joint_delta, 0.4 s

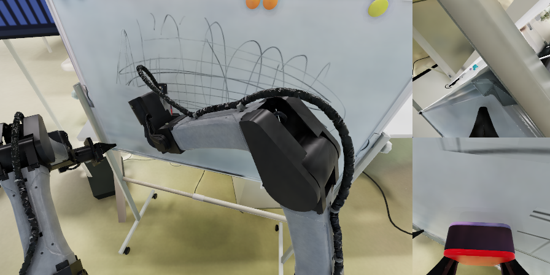R joints 47 115 82 0 37 25, 447 103 283, 90 9 -43, 7 -100 -6, 49. L joints 29 150 91 11 68 -95, 530 344 91, 67 -69 -28, 68 41 61, 0. Camera -65 0 676, 74 -5 -68, -4 -100 2

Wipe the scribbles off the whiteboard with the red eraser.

R435385375523512448458 L500490494509491504500
